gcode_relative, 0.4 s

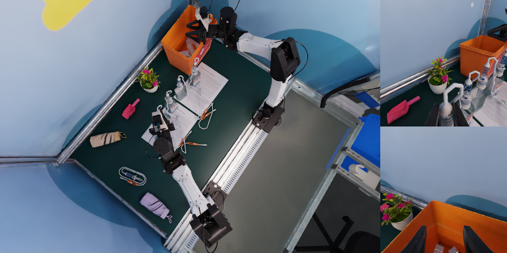R 574 -302 269, 86 49 -9, 49 -87 -3, 43. L 433 100 263, 78 -62 -12, -62 -78 0, 17. Camera 211 167 941, 11 -14 -98, -80 -60 0

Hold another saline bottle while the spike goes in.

T1 G91 G1 X-35.7 Y26.5 Z12.2 A0.1 B-0.8 C1.7 S43.4
T2 G91 G1 X0.0 Y0.0 Z0.0 A0.0 B0.0 C0.0 S0.0
